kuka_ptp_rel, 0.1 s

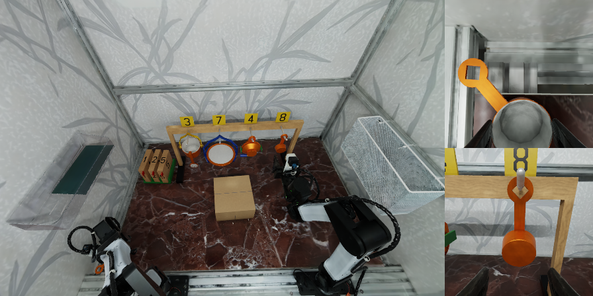R joints 18 101 34 76 17 -3, 447 -212 205, 99 2 13, 2 -100 1, 59. L joints 49 63 26 -30 -18 -41, 111 504 32, 1 47 -88, 100 4 3, 61. Camera -54 50 869, 65 1 -76, -2 -100 -3

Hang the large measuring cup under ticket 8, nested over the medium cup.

R: GRIP(63.1)
L: PTP_REL {A1 -0.01, A2 -0.89, A3 0.25, A4 -1.09, A5 -0.01, A6 0.00}
L: GRIP(20.5)
